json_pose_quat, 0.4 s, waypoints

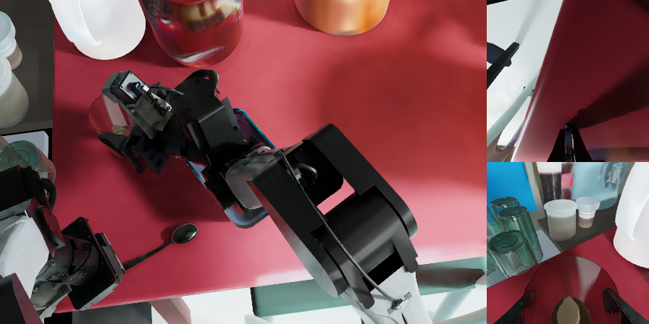R 470 187 74, 51 82 -27, 84 -54 -2, 66. L 270 211 14, 13 -28 -95, 91 42 0, 9. Camera -4 -4 866, 43 2 -90, -11 -99 -8
{"right": {"position": [0.470, 0.187, 0.074], "rotation": [0.298, -0.700, -0.378, -0.528], "gripper": 0.066}, "left": {"position": [0.270, 0.211, 0.014], "rotation": [0.133, 0.533, 0.831, -0.084], "gripper": 0.009}}

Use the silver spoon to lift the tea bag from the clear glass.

{"right": {"position": [0.470, 0.187, 0.078], "gripper": 0.026}, "left": {"position": [0.269, 0.209, 0.023], "rotation": [0.127, 0.535, 0.831, -0.088], "gripper": 0.000}}
